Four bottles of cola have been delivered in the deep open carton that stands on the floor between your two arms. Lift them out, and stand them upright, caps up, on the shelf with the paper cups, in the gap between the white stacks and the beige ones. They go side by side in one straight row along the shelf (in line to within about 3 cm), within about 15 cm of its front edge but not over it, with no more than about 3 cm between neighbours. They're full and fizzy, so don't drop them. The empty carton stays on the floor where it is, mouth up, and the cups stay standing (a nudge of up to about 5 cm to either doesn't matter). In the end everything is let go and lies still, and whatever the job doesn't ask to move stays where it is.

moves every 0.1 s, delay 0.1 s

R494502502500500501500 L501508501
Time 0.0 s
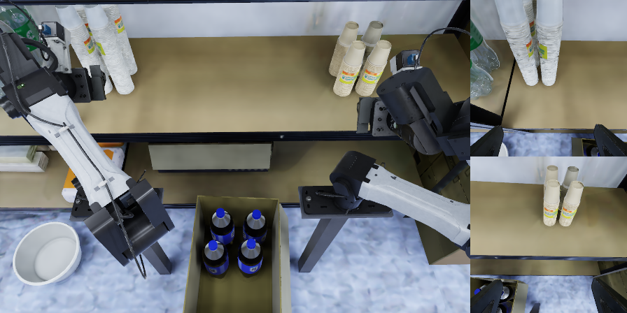C557 R573629365503557582600495500092 L415627384499556583600499502092

R489503505500499502500 L502516502499501499500
R476506513500498504500 L513531510496507498500
R466508519501497506500 L524540517493512496500
R460511529502495506500 L540545521489516495491
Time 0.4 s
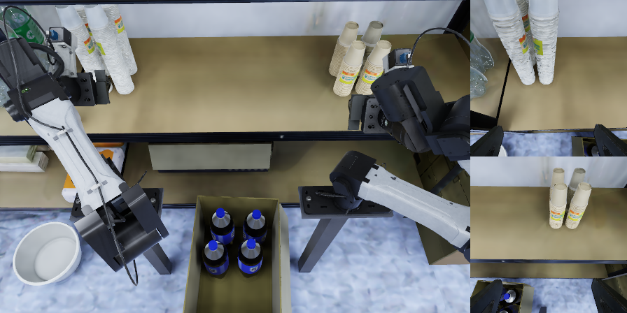C557 R566629369499554584600503499092 L419634388507557582600499492092

R457514534503492505500 L549547522485517495491
R461514541506489502500 L557545516484516497491
R467512544509488500500 L560543510484514499495
R474511541512485496500 L562540500487513502494
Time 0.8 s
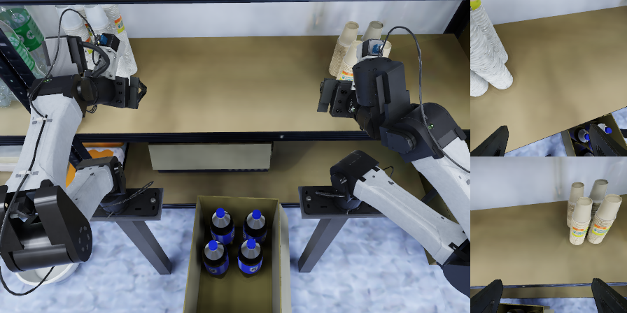C557 R555630384494542591599513501092 L441647395531567567593492464080

R478510538513484493500 L561539494489512504495
R487508530513486491500 L559538484491511506494
R491506524512487490500 L557537478492510506500
R493505515509490491500 L554536469495510507494
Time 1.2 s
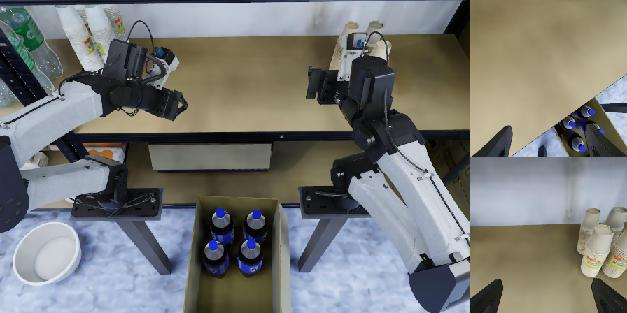C557 R552632396488524596599507510092 L465660391542576550582491444073

R493504509506491493500 L551533464497510507495
R494502504503493495500 L545533457499509507494
R496501502501496497500 L541533454501509506500
R496500501501497498500 L536537452502507505495
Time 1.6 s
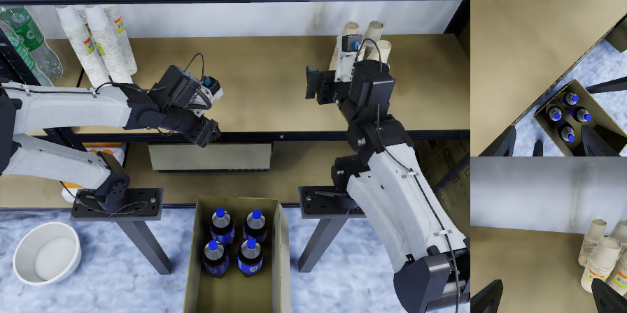C557 R551633399484520597599501517092 L488671373548579538567495426065

R497499501 L534540453503506505500
R497499501 L528548457503502504500
R498499501 L524554461503500504500
R498500500 L513565471503495504500
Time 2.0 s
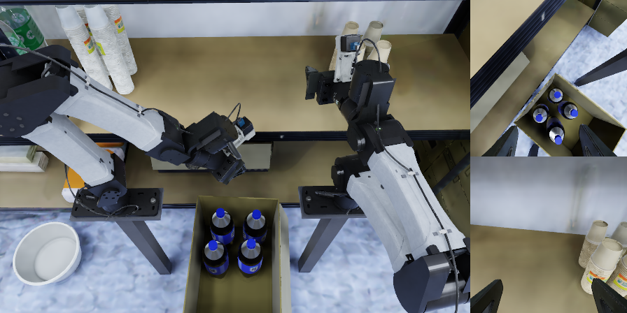C557 R551633399483520596598500517092 L502687357550580534558498419063

L506572479502492503500
L493576487502490503500
L484577490502489503500
L482577496502490502500
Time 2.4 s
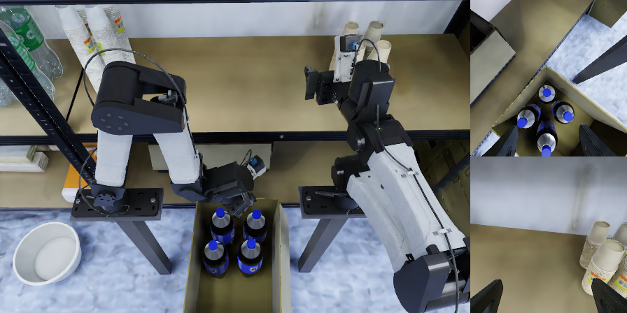C557 R551633399482520596598500518092 L504709350548580536561499421063

L484576501502491501500
L498567510502493500500
L507560516502495500500
L511542516502497499500
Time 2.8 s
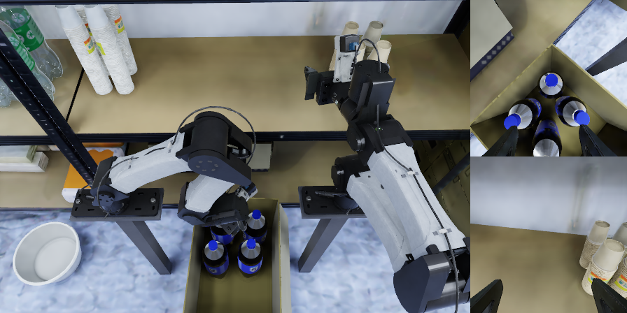C557 R551633399482520596598500518092 L502734350545581539566500425063

L507530516
L502515509
L500508505
L500503502
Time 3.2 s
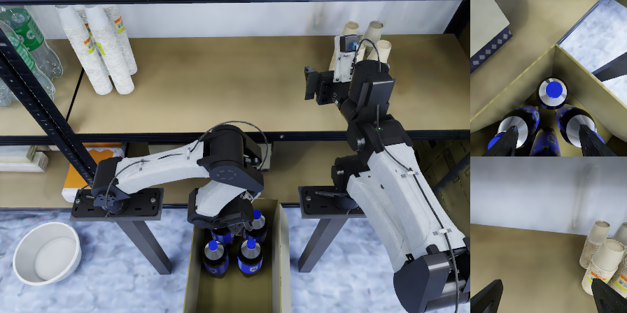C557 R551633399482520596598500518092 L504741354544580541568500426063

L500502502
L499502502
L498502502
L498502502
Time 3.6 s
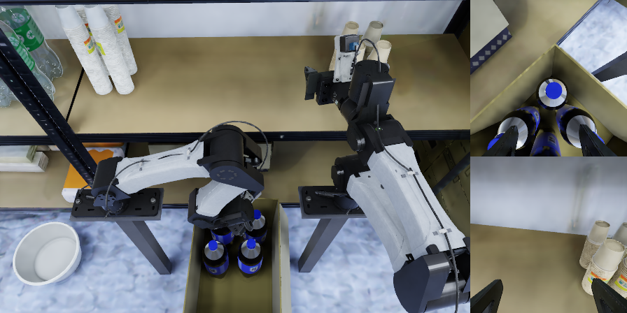C557 R551633399482520596598500518092 L504741354545579541567500426063

L499502501
hold
hold
hold
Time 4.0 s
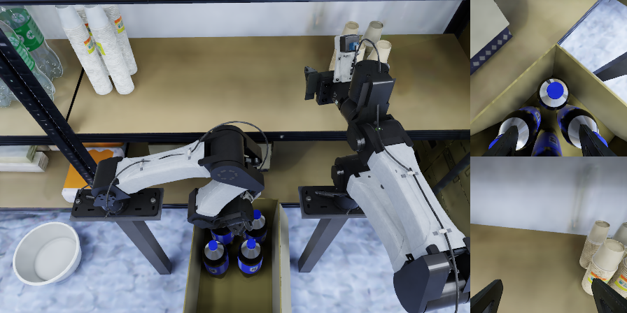C557 R551633399482520596598500518092 L504742354545580541567501426063

hold
L504503501
L508507501
L514517503
L517526505
L515532508500500502494
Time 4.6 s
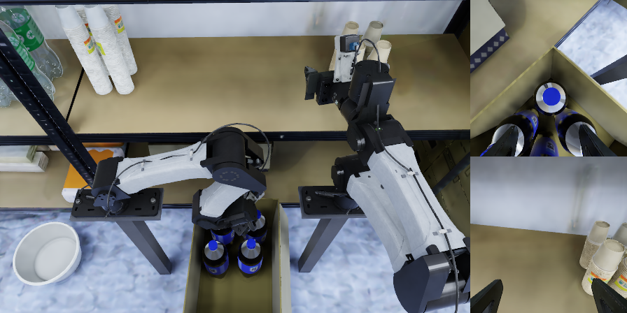C557 R551633399482520596598500518092 L509746355545579541567500426063

L512535510500501502494
L509531510500501502493
L507526509
L505517506
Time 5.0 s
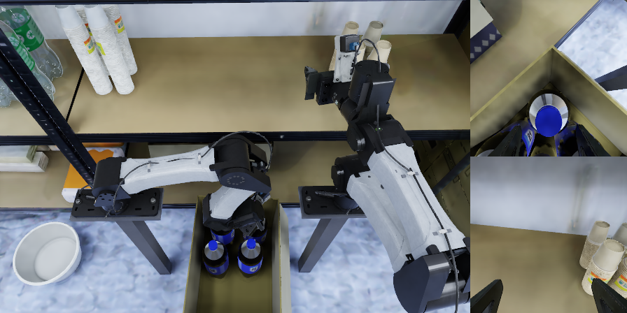C557 R551633399482520596598500518092 L513757359545579542568500427054

L504512504
L501507502500501502460
L499505500500501502460
L498503499500500502467
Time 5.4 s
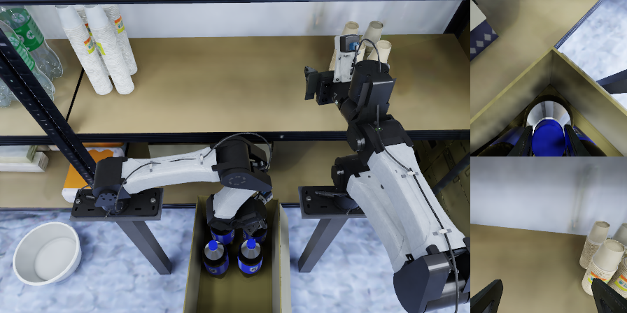C557 R551633399482520596598500518092 L515759360545579542568500426029

L498503499500501502472
L498502499500501502472
L498503499500501502472
L499496500501501501490
L500489501502501500490
L501472501502501499490
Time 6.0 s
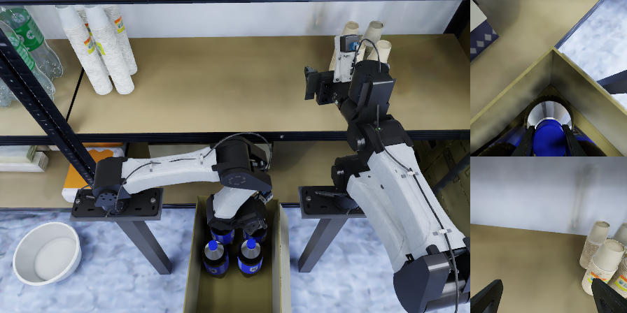C557 R551633399482520596598500518092 L514759360545579541567500426028

L503455502503500498490
L506431503503500497490
L520409508505499493490
L537392512508498488490
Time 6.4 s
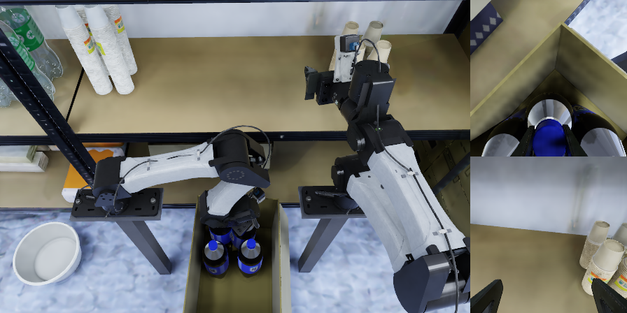C557 R551633399482520596598500518092 L505751357537586535565503424028

L539387515509497486490
L535389515509496486490
L530391514509496486490
L525393513508496487490
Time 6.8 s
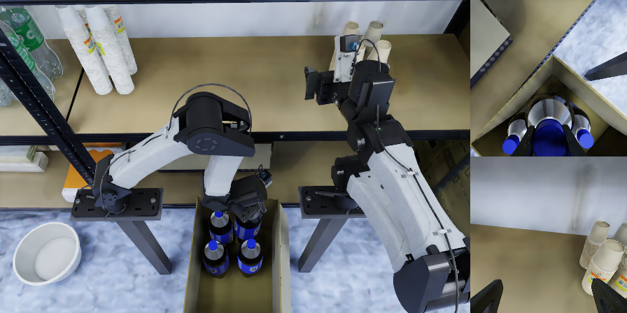C557 R551633399482520596598500518092 L509724357538585536564503424028

L523393513508496487490
L525391513508496486490
L527389513508496484490
L526388514509496483490
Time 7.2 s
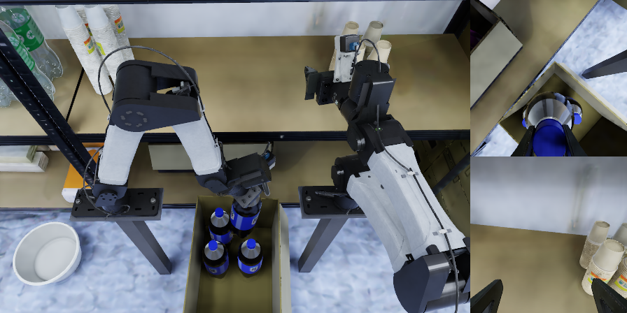C557 R551633399482520596598500518092 L508701357534587535564506424028

L527386515509496482490
R494500501500497500500 L520385516508496481490
R487501501500494500500 L513382518508496480490
R472504499500488501500 L499386521508497481490
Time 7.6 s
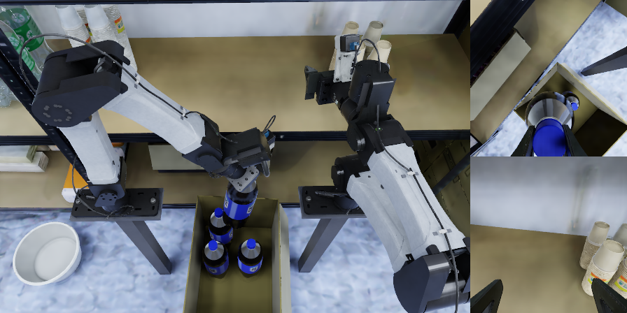C557 R549632399479518596598500521092 L503675358533588535565506424028

R458509498499482501500 L489392522508497482490
R449511494498478501500 L477401522508498483490
R446512491498476501500 L470408522508499483490
R444512485498475501500 L466410522507499483490
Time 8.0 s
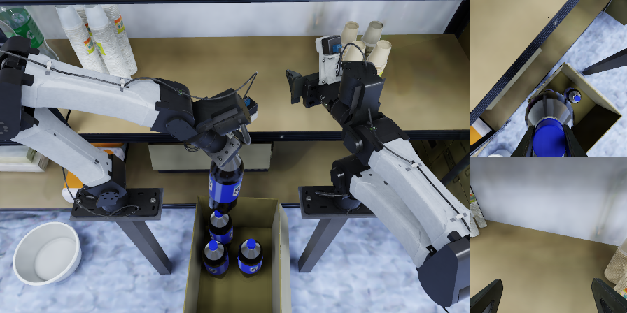C557 R534633397459516590591500541092 L490658361532588536567506426028

R444512480497475501500 L465409521508500483490
R446513474497475502500 L470403519508501483490
R448512471497475502500 L474399517509502483490
R450513465497475502500 L484395514509503483490
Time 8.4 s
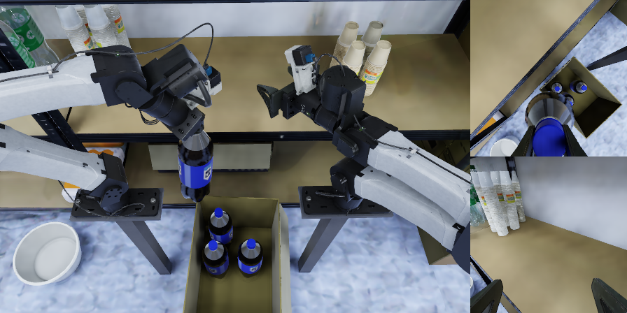C557 R514635388432514572573502569092 L472637366531589534569504428028

R450512461497475501500 L489394511510504484490
R449510455498476501500 L498403507510504485490
R449507452499478501500 L503415506509504486490
R454502455500486500500 L506434504508503487490
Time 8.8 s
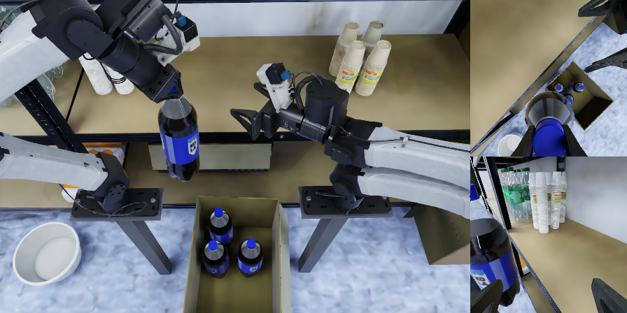C557 R498636373414511549550502587092 L469616368535587535568502427028

R460499461501495499500 L505446503508502488490
R473495476501503500500 L503459501508501489490
R483488489502508502500 L502466502508500489490
R492483502501510504500 L501469502508500489490
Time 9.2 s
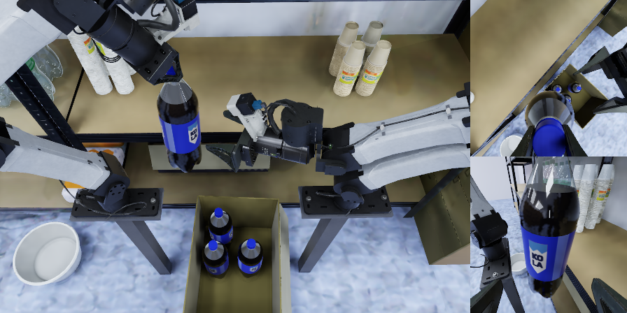C557 R486640358409515539540498592092 L470610368536587534567502426028

R495479507501509505500 L501470501508500489490
R497482509500507505500 L501469501508499489490
R497482506500505505500 L501469502508499489490
R496483504499503504500 L501472502507499489490
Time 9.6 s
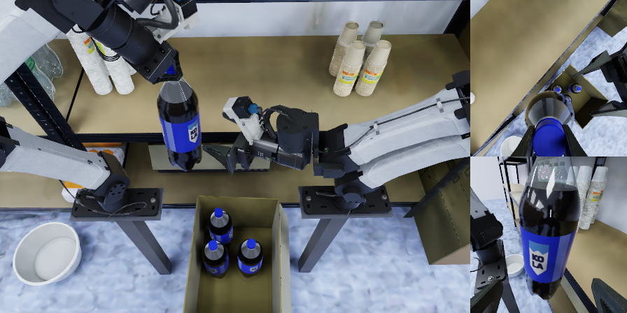C557 R486639359411513544544498590092 L470607368540584537567501425028

R496484503499503504500 L500481501505499492490
R496487502499502503500 L499488500503499495490
R498495501 L500494500502499497490
R499498501 L501498501
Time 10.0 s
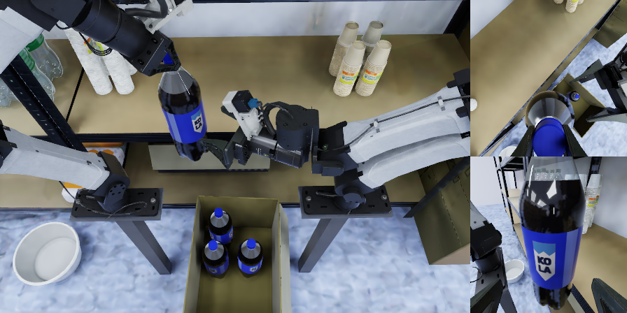C557 R485635360412511546546500589092 L470603368543581539567501425028

L500499502
hold
hold
hold
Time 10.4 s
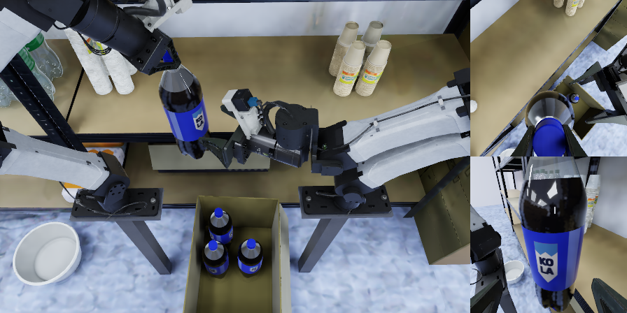C557 R485635360412511546546500589092 L470602369544580541567500426029

hold
R496500503
R492500507
R483499515
R475497521 L500502500
R471498519 L500502500
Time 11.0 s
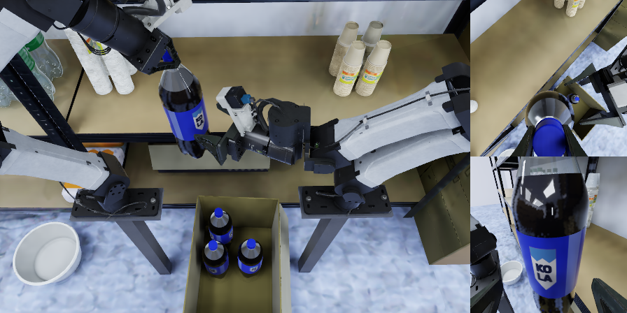C557 R481635364413511549549500587092 L470602369545580541567500426029

R471500514501496500500 L500502500
R476500510501496500500 L500502500
R480500509501496500500 L500502500
R486499506501497500500 L500502500
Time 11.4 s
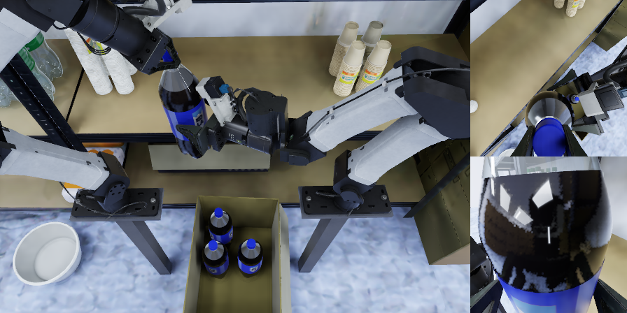C557 R472636369413512547548501588092 L470602369545580541567500426029

R490498504 L500502500
R495499502 L500502500
R498499502
R500499502502499500460
